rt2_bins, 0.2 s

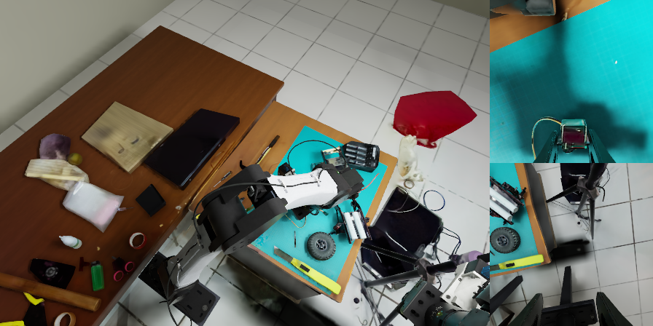R 221 -251 225, 28 -5 -96, -20 -98 0, 54. L 366 46 15, 12 32 -94, 93 -37 0, 30. Camera 45 13 784, 40 26 -88, 54 -84 0

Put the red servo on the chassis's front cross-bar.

0 128 128 128 128 128 128 106 129 127 137 126 127 128 187
